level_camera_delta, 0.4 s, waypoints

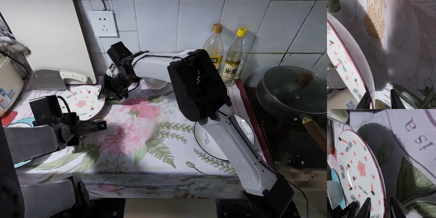R -235 508 477, -73 69 -2, 67 72 19, 28. L -316 520 358, -23 72 66, 7 69 -72, 29. Camera 544, -1 77 64, 100 1 0

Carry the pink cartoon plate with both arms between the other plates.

R501506500500502498472 L499495505501501501471
